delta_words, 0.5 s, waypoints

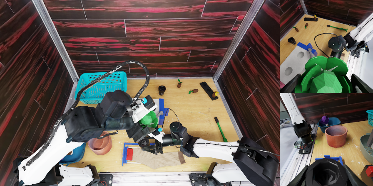R 13 728 265, -97 22 -4, -1 15 99, 57. L 21 491 266, 71 61 35, 41 4 -91, 85. Camera 882, -1 78 63, 100 1 0

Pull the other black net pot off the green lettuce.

R right 129 up 83 away 125 tipaway 5 cw 30 tipleft 3 close 41 L left 168 down 90 away 37 tipnear 1 ccw 10 tipleft 25 close 41
